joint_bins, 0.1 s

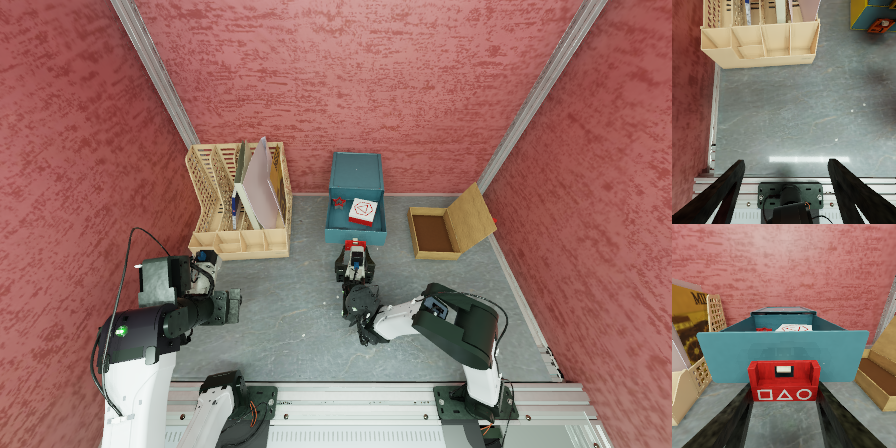R joints 59 118 50 77 62 -8, 358 -4 168, 99 -6 8, -6 -100 1, 59. L joints 10 46 65 -78 5 8, 177 321 235, 51 0 -86, 0 -100 0, 88. Camera -47 59 799, 63 -1 -78, 0 -100 1

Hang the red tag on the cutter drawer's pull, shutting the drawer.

127 128 129 127 127 128 49 128 128 128 128 128 128 240
